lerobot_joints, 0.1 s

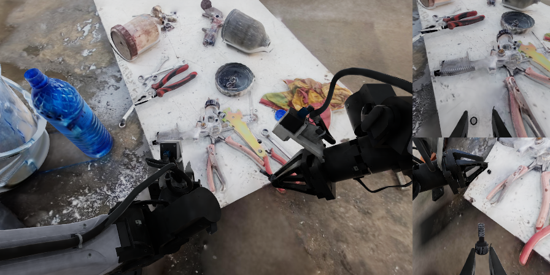R joints 4 85 52 -63 -50 -55, 206 -105 120, -12 76 -64, 80 -31 -51, 14. L joints -61 78 20 5 -50 -49, 236 94 55, 85 5 -52, 8 -100 4, 25. Camera 54 -7 562, 46 10 -88, 11 -99 -5
{"right_j1.pos": 4.1, "right_j2.pos": 85.2, "right_j3.pos": 51.8, "right_j4.pos": -62.7, "right_j5.pos": -49.7, "right_j6.pos": -55.3, "right_grip.pos": 15, "left_j1.pos": -60.9, "left_j2.pos": 78.4, "left_j3.pos": 19.6, "left_j4.pos": 4.5, "left_j5.pos": -50.0, "left_j6.pos": -49.0, "left_grip.pos": 28}

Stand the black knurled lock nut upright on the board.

{"right_j1.pos": 4.1, "right_j2.pos": 86.7, "right_j3.pos": 52.1, "right_j4.pos": -63.2, "right_j5.pos": -49.6, "right_j6.pos": -55.8, "right_grip.pos": 0, "left_j1.pos": -61.5, "left_j2.pos": 79.9, "left_j3.pos": 17.3, "left_j4.pos": 5.5, "left_j5.pos": -52.1, "left_j6.pos": -48.7, "left_grip.pos": 28}
